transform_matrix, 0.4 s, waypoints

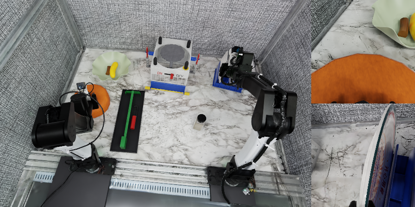R 523 -286 145, 77 16 -62, 6 -98 -18, 12. L 332 404 74, 87 27 -42, 29 -96 -1, 50. Camera -161 22 871, 51 3 -86, 9 -100 1
right matrix: 0.636 0.064 0.769 0.523 -0.096 -0.982 0.161 -0.286 0.766 -0.176 -0.619 0.145; gripper: 0.012
left matrix: 0.405 0.289 0.867 0.332 0.116 -0.957 0.265 0.404 0.907 -0.007 -0.422 0.074; gripper: 0.050

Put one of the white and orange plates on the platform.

right matrix: 0.633 0.064 0.771 0.522 -0.096 -0.982 0.160 -0.287 0.768 -0.175 -0.616 0.176; gripper: 0.000
left matrix: 0.404 0.288 0.868 0.332 0.116 -0.957 0.264 0.404 0.907 -0.006 -0.420 0.074
